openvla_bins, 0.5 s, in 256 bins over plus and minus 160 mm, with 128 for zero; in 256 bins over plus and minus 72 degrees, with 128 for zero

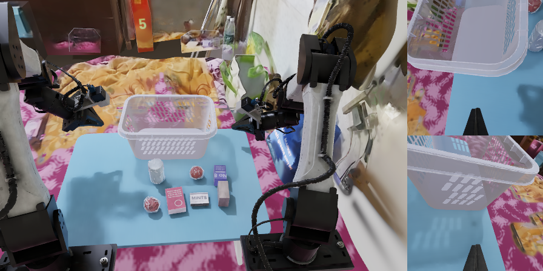R 103 -28 926, -89 16 42, 10 -85 52, 0. L -298 -36 817, 60 35 72, 17 82 -54, 0. Camera 666, 4 -74 -67

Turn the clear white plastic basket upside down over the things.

99 128 127 129 122 122 0 140 157 180 129 139 112 0
